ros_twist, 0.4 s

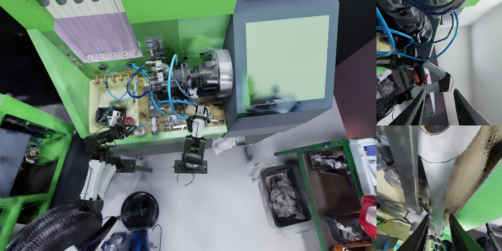R 271 -213 20, 16 34 -93, -95 -19 -24, 38. L 170 61 353, 33 -93 14, -19 8 98, 53. Camera -57 -218 1265, 25 1 -97, 1 -100 0

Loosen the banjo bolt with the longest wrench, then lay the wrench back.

right_twist: {linear: {x: 0.003, y: 0.000, z: 0.003}, angular: {x: 0.01, y: -0.01, z: 0.00}}
right_gripper: {position: 0.000}
left_twist: {linear: {x: 0.000, y: 0.000, z: 0.000}, angular: {x: 0.00, y: 0.00, z: 0.00}}
left_gripper: {position: 0.052}
